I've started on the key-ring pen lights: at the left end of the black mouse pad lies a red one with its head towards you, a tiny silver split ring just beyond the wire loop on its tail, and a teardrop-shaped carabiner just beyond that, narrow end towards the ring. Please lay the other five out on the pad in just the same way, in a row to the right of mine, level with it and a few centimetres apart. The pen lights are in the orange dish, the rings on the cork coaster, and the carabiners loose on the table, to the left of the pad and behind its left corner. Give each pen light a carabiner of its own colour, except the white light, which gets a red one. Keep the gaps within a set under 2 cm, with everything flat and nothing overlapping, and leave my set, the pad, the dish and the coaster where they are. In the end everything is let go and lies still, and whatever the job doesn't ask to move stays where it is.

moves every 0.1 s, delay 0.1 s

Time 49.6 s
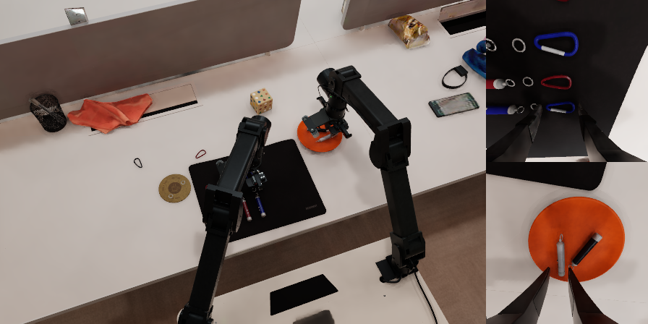C559 R567803458501600498458502591024 L502808420496600500467498594056

L486487497500513500500
L472488492498525500500
L450492490498539500493
L436497488499547500493
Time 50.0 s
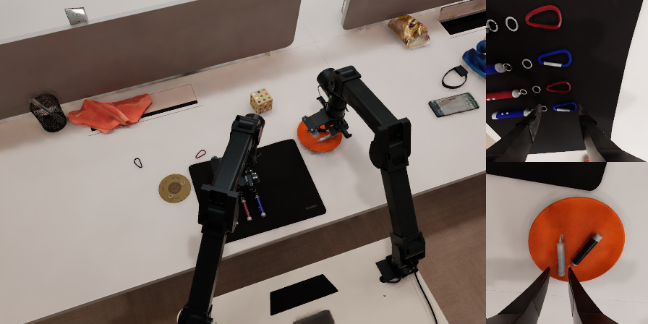C559 R567803458501600498458502591024 L496804418496600499486500599054

L431500487500553500484
L432500487500555500487
L434502487500556499481
L433504486500556499487
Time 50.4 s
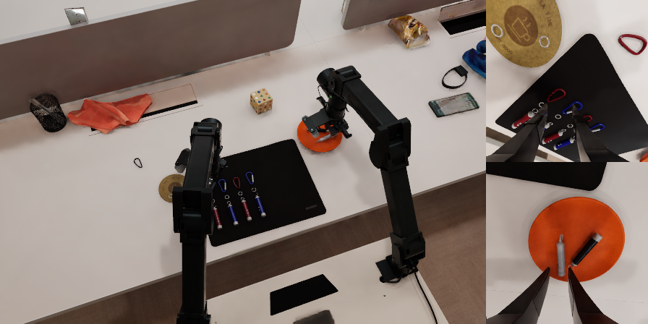C559 R567803458501600498458502591024 L469803411498600498544502590035

L435506486500555499490
L437508486500555500500
L457507491500542500500
L475506496500529500500
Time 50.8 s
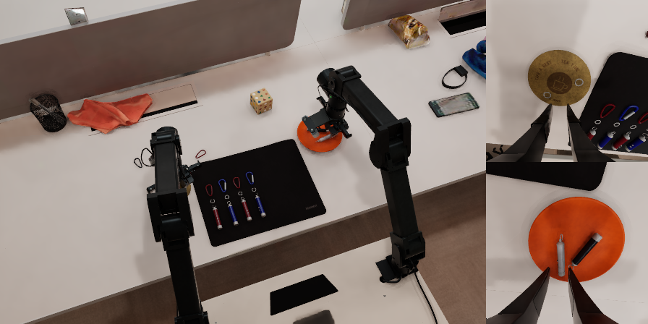C559 R567803458501600498458502591024 L445805405499600498588502547022

L492504500501516500500
L497503501500507500500
L499502501
L499502501
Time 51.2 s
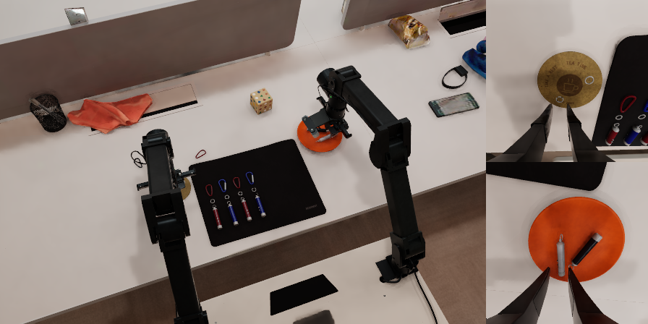C559 R567803458501600498458502591024 L441805405499600498596501529022

L499503501
L499503501
L499503501
L499502501
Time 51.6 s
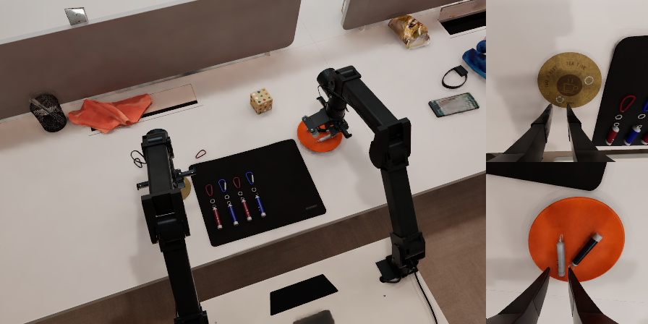C559 R567803458501600498458502591024 L441805405499600498596501529022

hold
hold
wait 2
L500504500
L500507499
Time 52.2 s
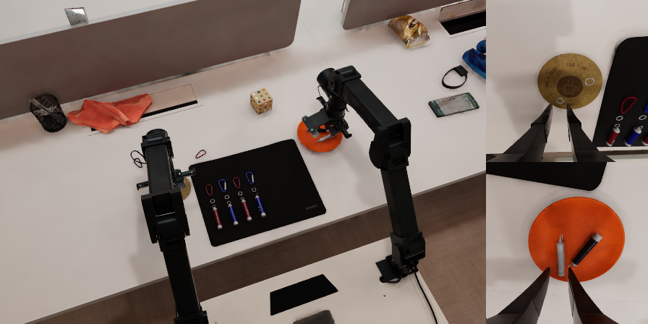C559 R567803458501600498458502591024 L441806405499600499596501529022

L499509499500500499500
L499509499
L500510499
L501510499
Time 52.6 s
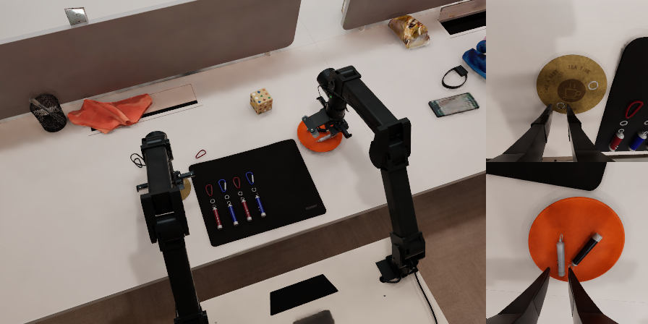C559 R567803458501600498458502591024 L440809405500600499596501529022

L501508499
L501506500
L501506500500501500492
L501506500500501500492
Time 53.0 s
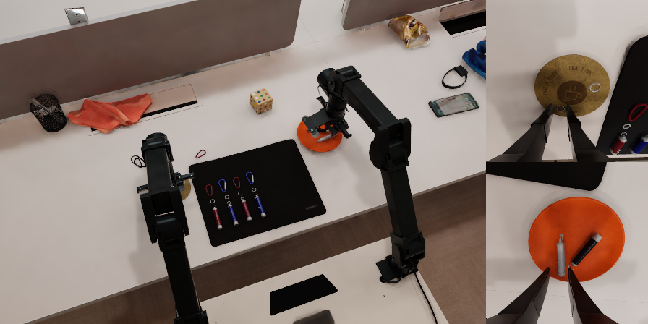C559 R567803458501600498458502591024 L440810405500600499596501529021

L501507500500500500488
L500508499500500500492
L500507498
L501507498
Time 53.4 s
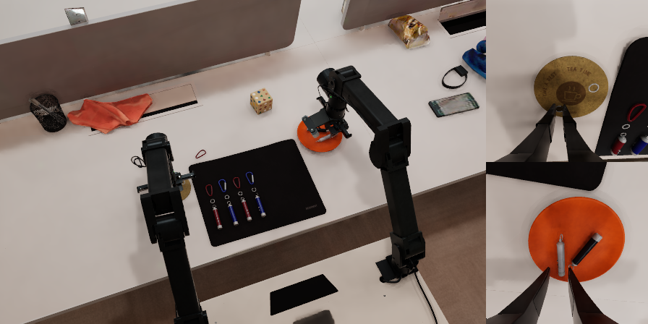C559 R567803458501600498458502591024 L440810405500600500596500528012

L501507499
L501507498498500500505
L501507498
L500507498
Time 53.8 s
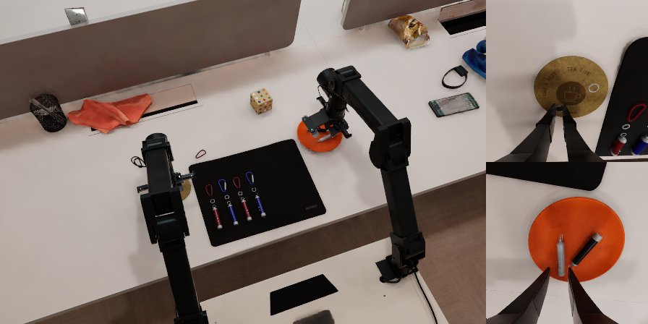C559 R567803458501600498458502591024 L440810405500600501596500528012

L500507498
L500507498
R499506500 L500498498499500500490
R499511500500499500500 L500490498
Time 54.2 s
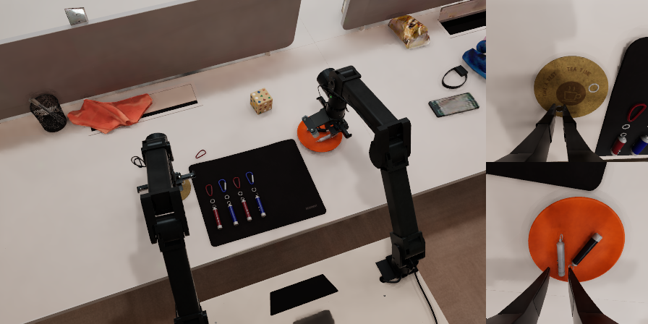C559 R567803458501600498458502591024 L440810405500600500596500528012

R499516501 L511484499
R498518502 L522479501
R498513501 L546483505
R499508501 L562487507
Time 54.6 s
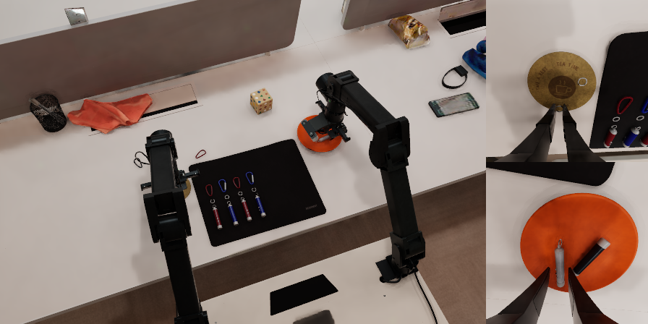C559 R567808458501600498458502591024 L446807406500600499596500527012

R499503501501499500489 L572492508
R499502500501499500489 L573493508
R500500500500500500480 L571495509500497500490
R500498501501500500485 L571499507499497501490
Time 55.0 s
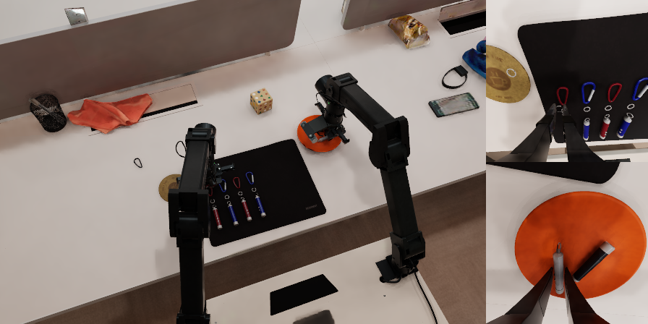C559 R567810458501600498458502591013 L473804409500600500597500525012

R500491501501500500488 L571499506499497501490
R500485500500500500488 L571500506499497501490
R500479500500500500488 L566503505499497501490
R500479498 L561506504499497501490
